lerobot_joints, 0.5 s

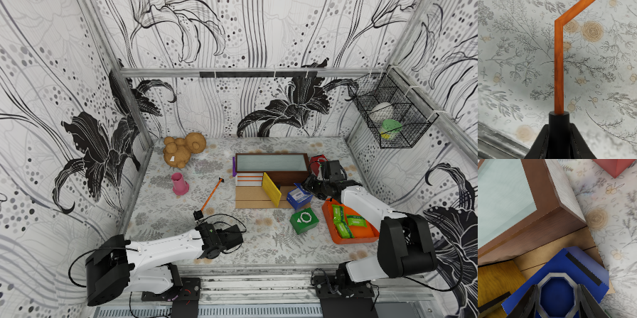R joints 8 83 50 -21 -8 40, 359 -233 111, 56 21 -80, -35 -82 -46, 42. L joints -65 70 39 -59 -28 -89, 147 189 79, 44 22 -87, 41 -91 -2, 17. Camera -146 69 908, 64 -1 -77, -2 -100 0
{"right_j1.pos": 8.1, "right_j2.pos": 83.2, "right_j3.pos": 50.1, "right_j4.pos": -21.4, "right_j5.pos": -7.8, "right_j6.pos": 40.1, "right_grip.pos": 47, "left_j1.pos": -65.2, "left_j2.pos": 69.6, "left_j3.pos": 38.8, "left_j4.pos": -59.5, "left_j5.pos": -28.1, "left_j6.pos": -88.6, "left_grip.pos": 19}

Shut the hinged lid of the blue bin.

{"right_j1.pos": 21.5, "right_j2.pos": 81.8, "right_j3.pos": 39.8, "right_j4.pos": -3.8, "right_j5.pos": 20.3, "right_j6.pos": 37.6, "right_grip.pos": 42, "left_j1.pos": -65.2, "left_j2.pos": 69.6, "left_j3.pos": 38.8, "left_j4.pos": -59.5, "left_j5.pos": -28.1, "left_j6.pos": -88.6, "left_grip.pos": 0}
